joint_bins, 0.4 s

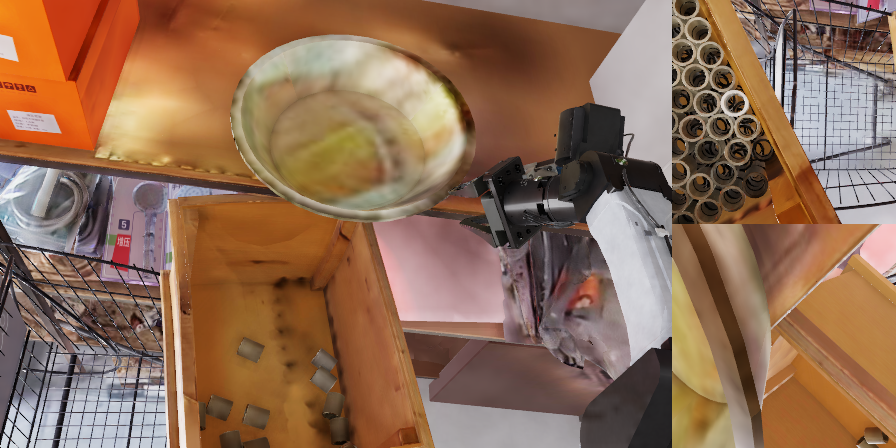R joints -11 104 95 -57 -31 50, 434 -308 92, 45 44 -78, -66 -42 -62, 46. L joints 12 78 97 -85 7 12, 275 347 190, 43 -3 -90, -4 -100 2, 92. Camera 5 15 720, 53 -19 -83, -10 -98 16

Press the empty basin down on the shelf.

115 125 149 96 122 113 126 128 128 128 128 128 128 255
